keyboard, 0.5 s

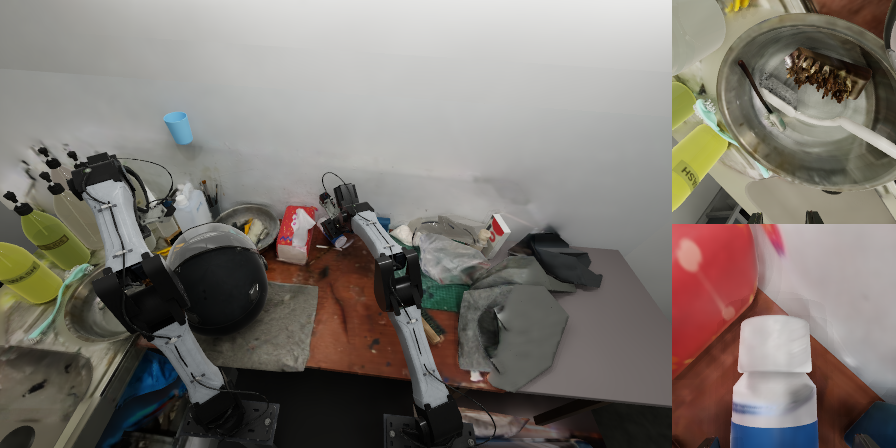R 13 781 708, -29 81 52, 79 -10 60, 63. L -495 585 463, -38 92 8, 71 34 -61, 22. Camera 837, 2 73 68, 100 -3 0

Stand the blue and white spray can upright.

R> f2 s1 x40 L> d50 r50 s16 i3 e6
